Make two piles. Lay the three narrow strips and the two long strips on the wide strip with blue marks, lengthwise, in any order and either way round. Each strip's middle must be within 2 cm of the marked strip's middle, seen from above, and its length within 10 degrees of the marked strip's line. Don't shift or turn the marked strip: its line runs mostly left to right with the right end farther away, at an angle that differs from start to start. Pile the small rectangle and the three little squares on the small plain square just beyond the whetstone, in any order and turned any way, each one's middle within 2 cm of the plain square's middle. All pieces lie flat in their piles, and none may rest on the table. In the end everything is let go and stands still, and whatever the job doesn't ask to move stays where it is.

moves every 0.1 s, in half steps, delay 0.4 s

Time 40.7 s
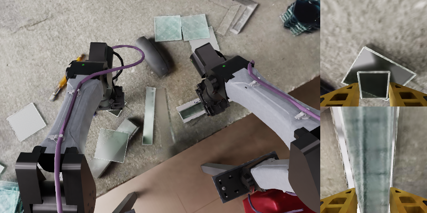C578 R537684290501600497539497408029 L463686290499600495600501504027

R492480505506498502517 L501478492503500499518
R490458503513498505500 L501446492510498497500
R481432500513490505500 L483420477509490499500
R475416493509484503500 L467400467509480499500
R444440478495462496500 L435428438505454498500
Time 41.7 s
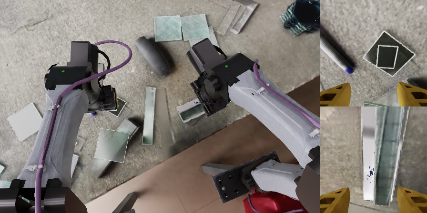C578 R531674291497600504548505413047 L456674286499600503598501517045

R398506472495422492500 L406490424508404501500
R406508471493420491500 L412492426506404500500
R416522478496420494500 L423502436506406500500
R420534486499420497500 L436508443506406500500
R452552485498438495500 L459536462501428498500
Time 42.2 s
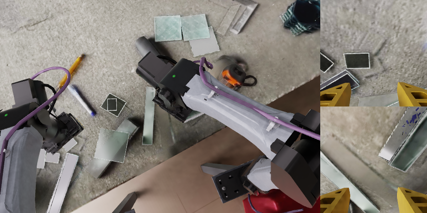C578 R508674285499600501583502445047 L433674264500600499570501571045

R471564487498454495500 L477558475497450497500
R482560491497472497500 L492558493497472497500
R491558490498482495500 L498554499497486497500
R494536494498490495500 L498528506501494498500
R495516496499496497500 L499504508504500501500
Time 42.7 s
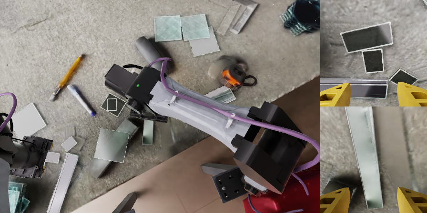C578 R494677282500600500599500485047 L419677250500600499521501598045

R495510496 L502500507
R495512496 L503500503
R495512496 L503500503
R495512496
R493512495 L503500503
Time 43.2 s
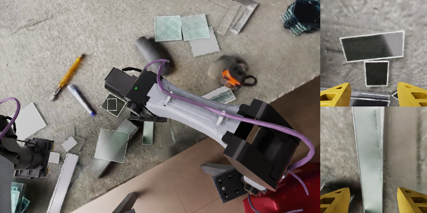C578 R493682282500600500600500491047 L418683250500600498514502599045

R495512496 L503500503
R495512496 L503500503
R495512496 L503500503
R495510496 L503500503
R495512496
R495510496
R495510496
R495510496
R495510496 L504518499499498497505
R495510496 L509538499497496497505
R495510496 L510546497497496497500
R494506498 L507548498497496497500
R495520496 L504542499
R494534494498496499500 L501536503497500497500
R496544492 L502532501
R503550491 L505532498495500496500
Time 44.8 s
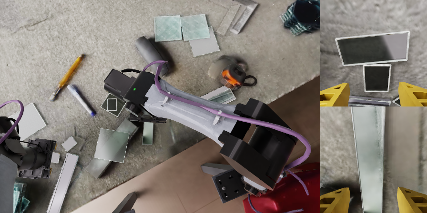C578 R493683282501600499600499492047 L419686250501600499512501599048

R507544492497500497500 L505540498493500495500
R505536493 L505546498493500495500
R506536494 L503532497495502496500
R509536493 L503516499
R508528495499500497460 L503514499496502499460
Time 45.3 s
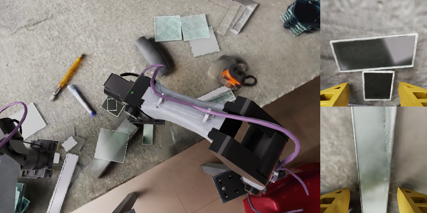C578 R492688281501600499600498493047 L419689250501600499512501599048

R508520496499502497460 L500512500496502499460
R514520497499502496473 L501512498496502499469
R516520497498502495474 L503512497494502498474
R515482499499504497473 L501474498496502499474
R514446503500504500490 L498434499500502500474
R526416505500516500490 L519402518500506500490
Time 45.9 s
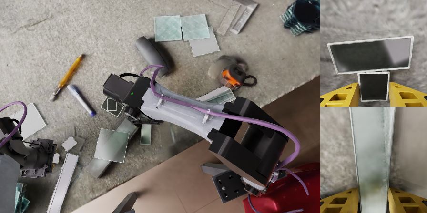C578 R491688281499600500600501494028 L419689250500600500512500599027

R537388509500528500490 L538380535501508503490
R579398511502552501490 L582420561494516498490
R624422515499574497490 L614470573484518492490
R652456521499590497490 L626500580481518493490
R655480524498594499490 L624512587481516495490
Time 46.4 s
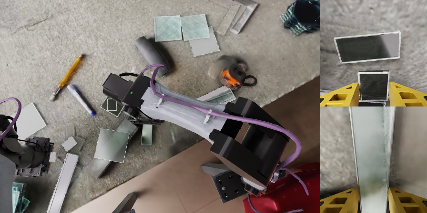C578 R492685281501600499600499493028 L419681253499600502513498599027

R639488520499594502490 L614508590486514497490
R627486520503594503490 L610502595492514499490
R606490519505594504490 L599504585491514501490
R591500518505592504490 L591510573489516500490
R566528511502576501490 L565538551491512501490
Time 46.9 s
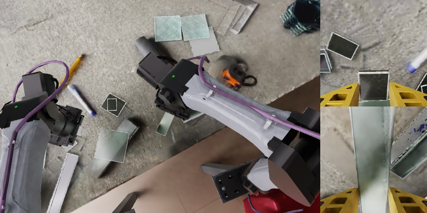C578 R513676286500600500587500451028 L442675272501600500531500595027

R545550504498562499490 L541564534493510502490
R523548502498540499490 L519570511493504502490
R511540504500526500490 L507564509
R504516506504514501490 L497536503
R503496503503508503490 L493512502499502502490
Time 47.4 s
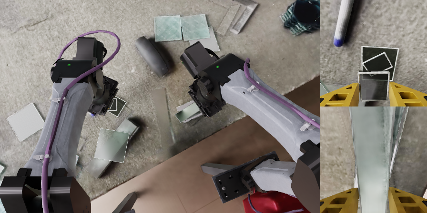C578 R533678289501600499550499414028 L462676290501600500544500590027

R504490501503506503490 L493506502
R504490499502506501490 L494508500
R504490499502506501490 L496508499
R504490499502506501490 L498508499
R506490500502506501490 L496508499
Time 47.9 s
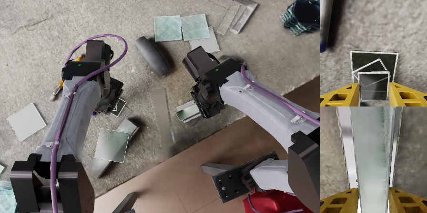C578 R534684289501600499542498409028 L463682292501600500545500589027

R506490500501506503490 L496508499
R504490499 L496508499
R504490499 L496508499
R504490499 L496508499
R504490499 L496506499
R504490499 L496506499
R504490499 L496506499
R503492497 L498506499
R501496496 L498506499
R502500494 L499506497
R502502494 L499506497
R502502494 L499506497
R502502494 L499506497
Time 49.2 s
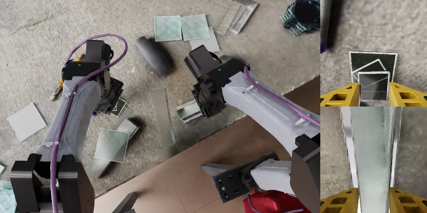C578 R534683290500600500540500408028 L463682292501600500545500589027

R502502494 L499506497
R502502494 L499506497
R502502494 L499506497
R500502494 L499504497
R500502494
R500502494
R500502494
R510512491495498496490
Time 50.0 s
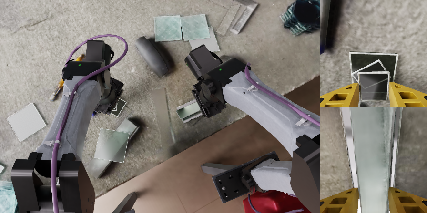C578 R534682290500600500540500408028 L463683292501600499546500589027

R519522488489498494490
R519524488489498494490 L497510497496500501490
R516526486488498493490 L495522492492500499490
R509522486489494494490 L495522492491500501490
R507520488491494495490 L496516492494500500490
R503514492492494497524 L497504497498498499517
R499512496494496498524 L498498499500498500517
R499478497502496501520 L494462498504498499514
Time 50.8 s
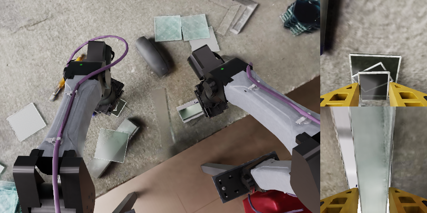C578 R536683289501600499538499408028 L463684291501600498546502589027

R496444501507496505500 L490426498509500499500
R523412508510484502500 L460414469506510500500
R548390520513470500500 L431402439504520499500
R593410519511442493507 L394416422511544500505
R626442509507414486507 L376444408510568502505
